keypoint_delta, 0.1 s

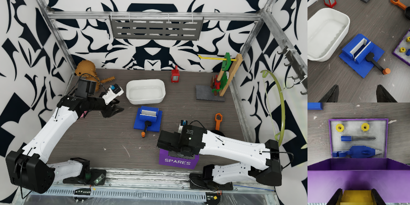R 115 740 255, 4 96 27, 99 0 -15, 36. L -163 690 455, 66 66 36, 49 -1 -87, 50. Camera 925, 0 82 57, 100 0 0

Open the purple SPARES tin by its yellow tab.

R498512450543478549472479558 L500500500498500504503501496
